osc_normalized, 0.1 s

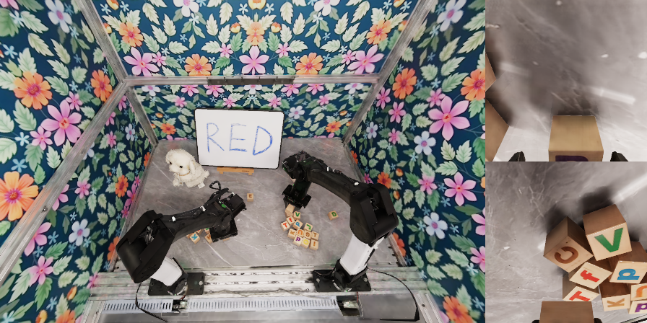R 260 -148 92, -19 13 -97, -61 -79 1, 29. L 167 136 35, -2 1 -100, 28 -96 -1, 54. Camera -100 61 875, 62 -1 -79, -2 -100 0

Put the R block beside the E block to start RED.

[0.000, 0.000, 0.000, 0.000, 0.000, 0.000, 1.00, -0.002, 0.002, -0.004, 0.000, 0.000, 0.000, -0.18]
